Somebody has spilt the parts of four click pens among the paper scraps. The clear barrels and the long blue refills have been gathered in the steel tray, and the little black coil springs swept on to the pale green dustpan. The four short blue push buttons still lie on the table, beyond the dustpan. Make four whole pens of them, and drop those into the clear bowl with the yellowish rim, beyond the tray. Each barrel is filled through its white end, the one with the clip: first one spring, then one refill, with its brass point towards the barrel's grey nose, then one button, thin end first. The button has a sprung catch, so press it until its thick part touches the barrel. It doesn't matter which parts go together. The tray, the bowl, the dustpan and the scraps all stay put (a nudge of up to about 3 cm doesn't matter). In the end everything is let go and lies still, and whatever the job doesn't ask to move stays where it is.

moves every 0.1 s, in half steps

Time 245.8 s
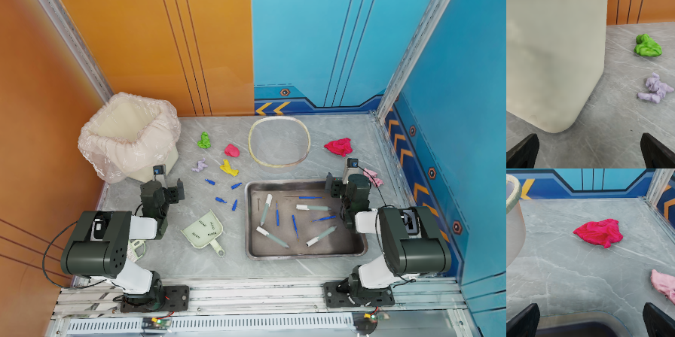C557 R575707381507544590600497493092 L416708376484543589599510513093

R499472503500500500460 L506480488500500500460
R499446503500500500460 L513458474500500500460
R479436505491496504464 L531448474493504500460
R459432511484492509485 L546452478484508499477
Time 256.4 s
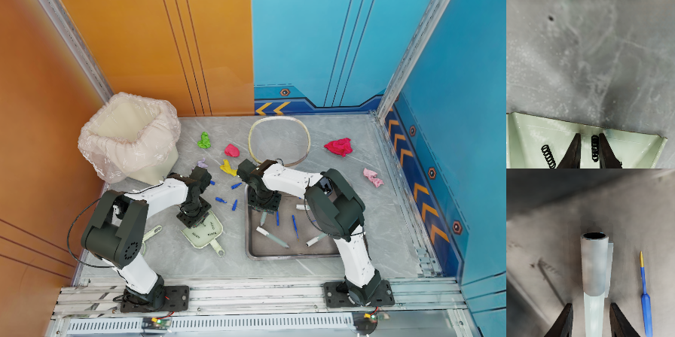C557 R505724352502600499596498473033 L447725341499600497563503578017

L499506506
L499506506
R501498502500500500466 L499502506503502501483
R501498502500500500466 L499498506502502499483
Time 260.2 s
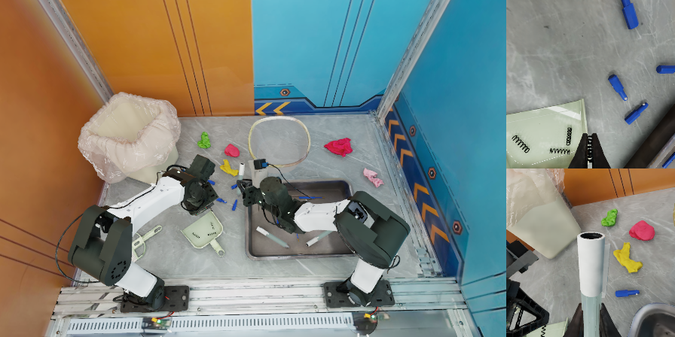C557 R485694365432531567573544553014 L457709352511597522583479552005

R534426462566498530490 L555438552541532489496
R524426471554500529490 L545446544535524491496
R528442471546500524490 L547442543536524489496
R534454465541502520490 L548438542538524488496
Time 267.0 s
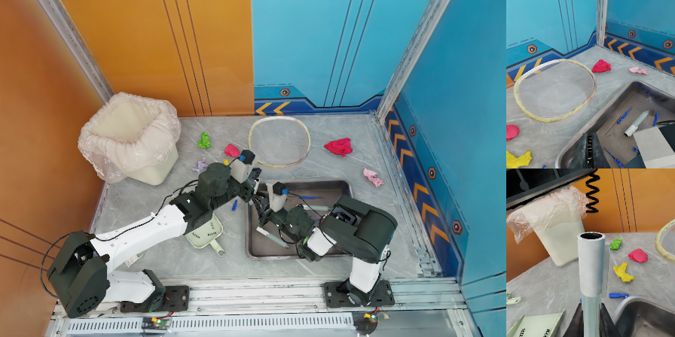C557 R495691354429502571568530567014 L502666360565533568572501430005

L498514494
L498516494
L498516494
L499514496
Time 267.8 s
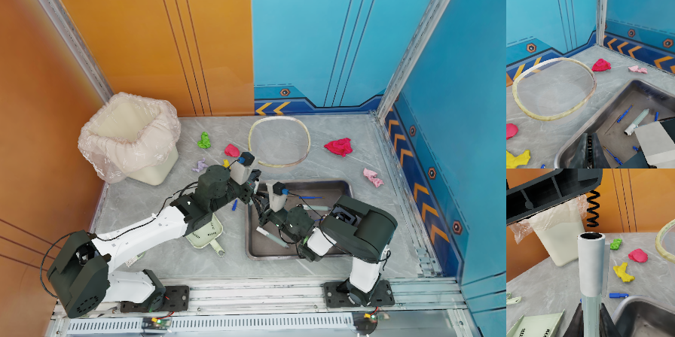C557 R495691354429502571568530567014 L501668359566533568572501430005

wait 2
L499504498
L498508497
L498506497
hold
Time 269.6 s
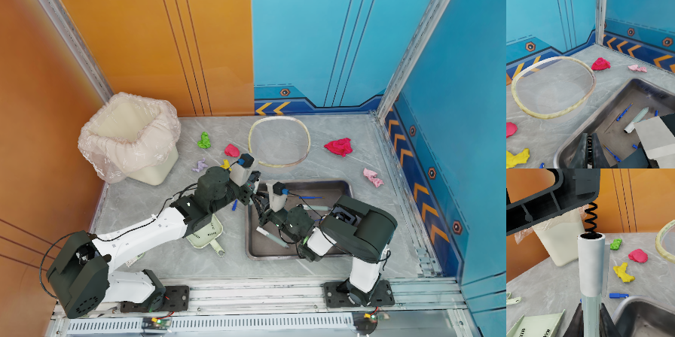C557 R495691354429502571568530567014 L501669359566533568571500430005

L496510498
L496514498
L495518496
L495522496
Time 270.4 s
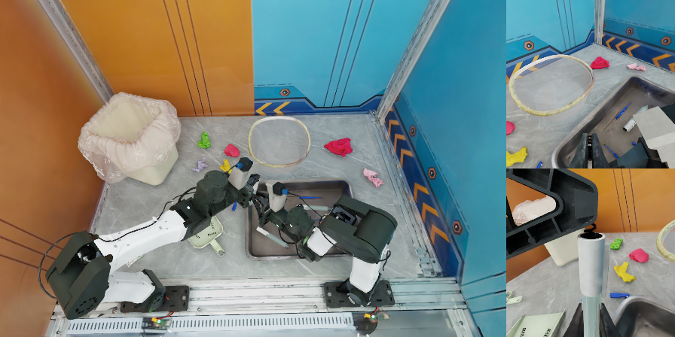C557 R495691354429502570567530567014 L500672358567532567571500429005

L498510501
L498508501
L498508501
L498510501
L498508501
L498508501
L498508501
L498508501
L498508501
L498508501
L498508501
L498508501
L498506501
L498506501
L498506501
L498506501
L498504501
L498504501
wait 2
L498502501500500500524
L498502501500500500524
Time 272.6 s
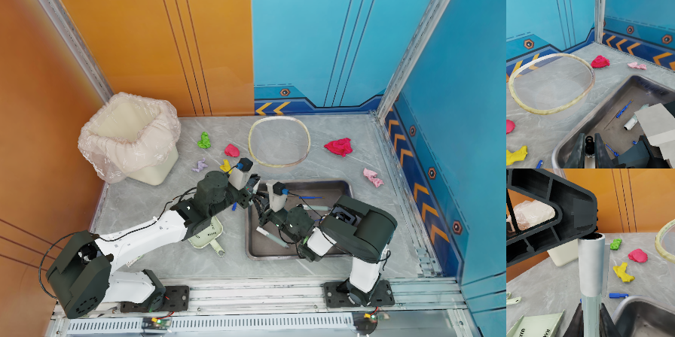C557 R495691354430502571568530567014 L500673358566533567571501430019

L500502500500500500518
R498500497 L503496498
R497500495 L505492497
R497500495 L505492497
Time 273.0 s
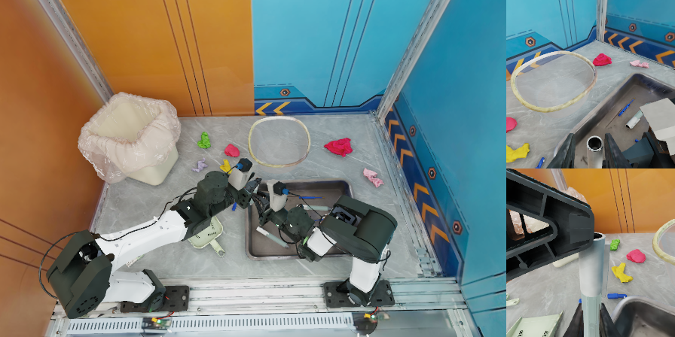C557 R495691354430502572569530566014 L500673358565534568572501430028

R497500495 L505492497
R497500495 L505492497
R505486521508498497490 L499478491
R516474547514500495490 L491464484499502498500
R523460569521500495490 L485450479
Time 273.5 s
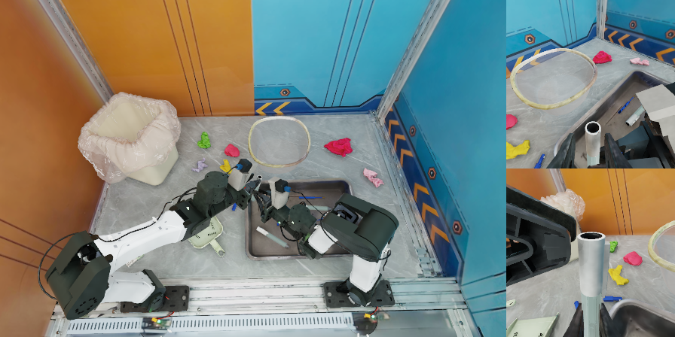C557 R499689360432500573570528566014 L498673357565536567572501430028

R514460559519498496490 L486444480
R513462554520496491490 L500458490492496496500
R517468554521494488490 L514484495483492497500
R528466566523496484490 L520502498474488498500
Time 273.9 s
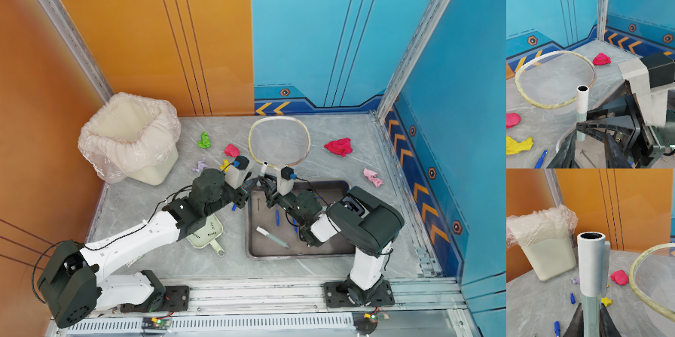C557 R503684369432495573571521567014 L498669356564537567573498431028

R525472553520498486490 L517512500476488500500
R526478548519496485490 L516524501474486501500
R530482547518494483490 L517526503471482500500
R542480558520496479490 L524528503471482500500
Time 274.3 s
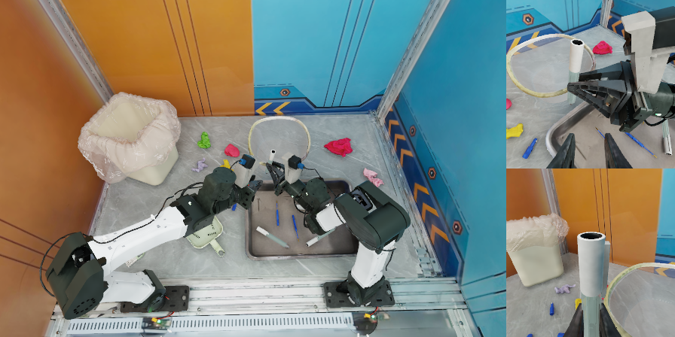C557 R510680378433490573573510568014 L501673356560547565576491436028

R535486551515498483490 L519520504476484500500
R537494543514496481490 L516524501477482501500
R540500540512496479490 L516528501475478503500
R553500549514496478490 L522532500473478504500
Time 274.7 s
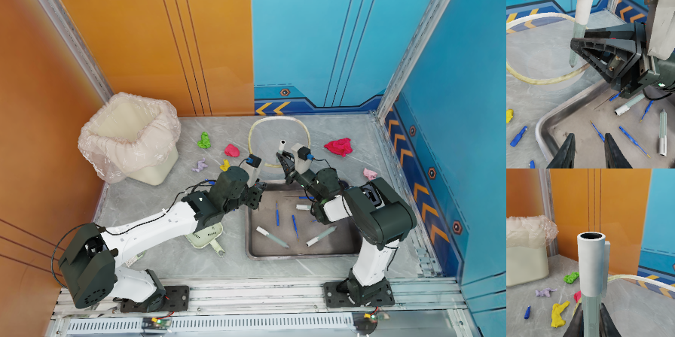C557 R518676385433488573574499567014 L504679356554556563581486443028

R545504544511498480490 L517526500480480502500
R544512540508496480490 L513530498479478505500
R548518535507496478490 L512530496480476506500
R562518540507496478490 L519534496478474508500
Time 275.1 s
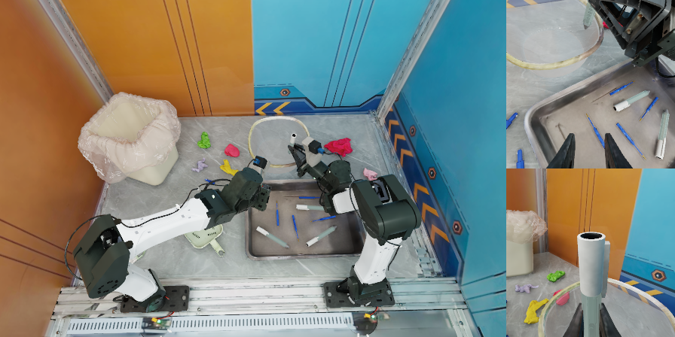C557 R528675392433488573574488566014 L507684355547564561586483452028

R554518536504498481490 L512530496482476505500
R552522530504496481490 L508534494481474508500
R556526525502496479490 L505536494482472510500
R567530527502496479490 L512540492482470512500
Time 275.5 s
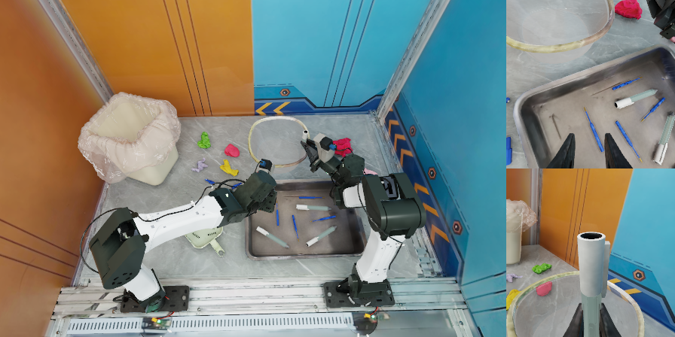C557 R539676396433489574574479564014 L510690354539571559591482462028

R559528525500498483490 L506534491485474510500
R557530519499496484490 L502538489487472514500
R561534514499496484490 L500538486489470515500
R573536515498496482490 L506542484488468518500
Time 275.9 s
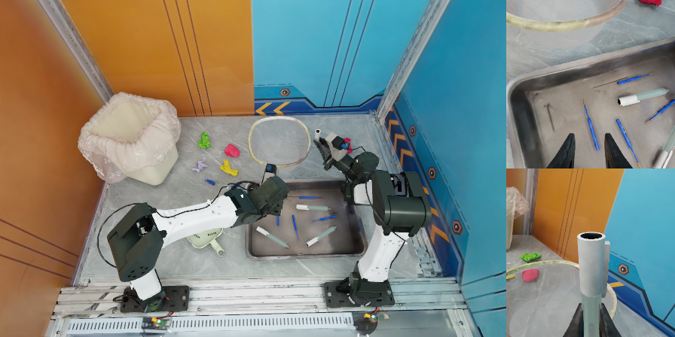C557 R551678399434491574573471562014 L513696352529577557595485473028

R563534515495498486490 L501536487490472514500
R560534510495496486490 L493540486492470517500
R561540504494496487490 L489540484494468519500
R570544503494496487490 L496542481496466522500
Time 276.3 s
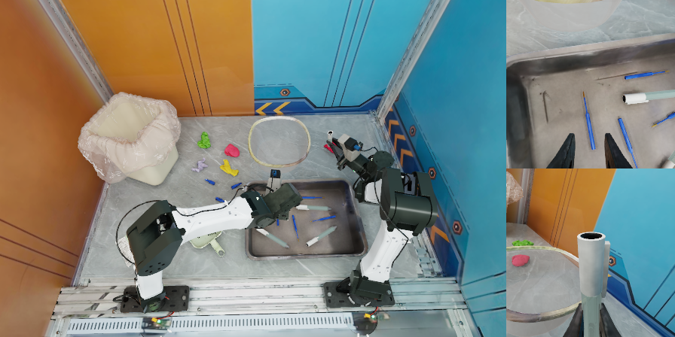C557 R562680399434494575572465560014 L516702350518581556598489484028

R563542503493498490490 L494538480496470519500
R552538498493496493490 L484536484500474517500
R538536496492494496490 L476532490501478516500
R538534496492494496490 L479528495503482515500
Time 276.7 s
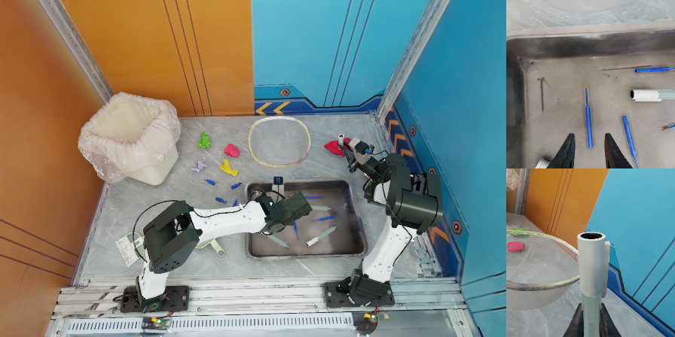C557 R572683399434496575570461560014 L516708348508583556600494494028

R538532498492496496490 L487526495505486514500
R530526498493496497490 L488520494504488512500
R522526500492496498490 L487516495504490512500
R520528501490498500490 L488512496504490512500
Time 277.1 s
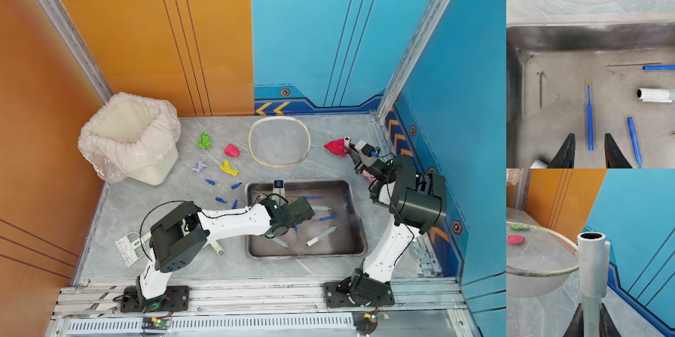C557 R576685398433497575569459560014 L517712347504582556600496498028

R520528501490498500490 L486512497504492512500
R521526502488500501490 L487514495504492512500
R522528504489500502490 L485514493504492512500
R518526505488498504490 L487512495502492511500
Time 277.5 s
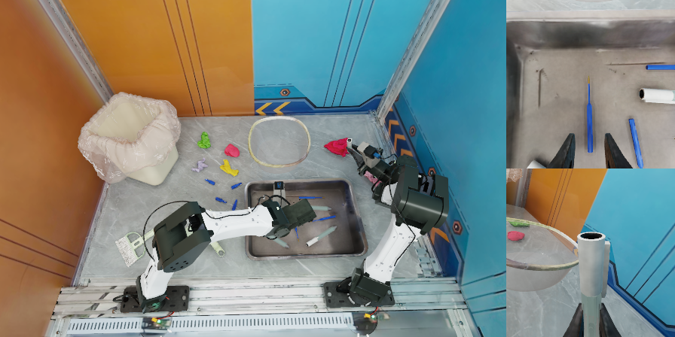C557 R579686397433498575568457560014 L517713347502582557600497500028

R513524505488498504490 L485508496502494511500
R508520504489498502490 L484504499502496511500
R506520505489500502490 L484502499502496511500
R506520505491500504490 L484502499502496511500
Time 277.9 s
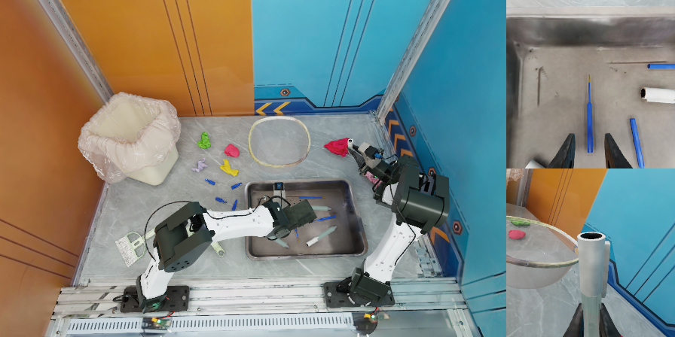C557 R579686397433498574568457560014 L517714347502582557600498500028

R506518505489500505490 L484502499502496511500
R506518505491500504490 L487502499502496511500
R504514502491500504490 L491502497500498507500
R501510502494500502490 L493502497
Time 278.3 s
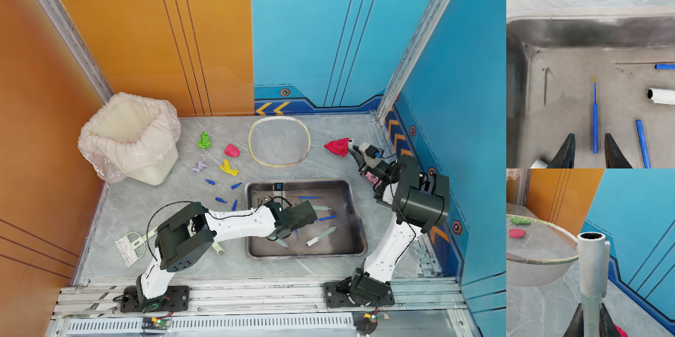C557 R580688397433500574568461562014 L515714346498582558600501502028

R500506500 L496502498
hold
hold
hold
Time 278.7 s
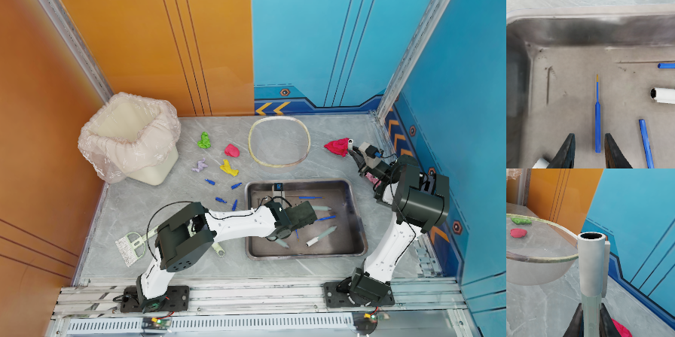C557 R580689397433501574568462562014 L515714346497582557600502502028

hold
L508516502500500500491
L514528503500500500491
L517532503502500499495
L517530503
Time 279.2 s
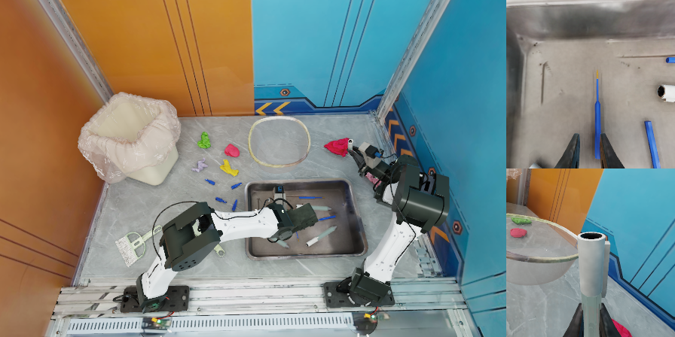C557 R580689397433501574568462562014 L515719346495582557600504502020

L515520504
L513518505504500495500
L509516503
L506520501
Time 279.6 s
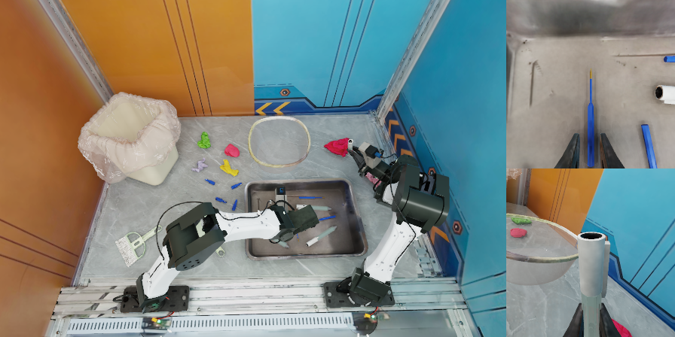C557 R580689397433501574568462562014 L517721347497582558600503502020

L503520501
L500522500
L497524499
L496522498
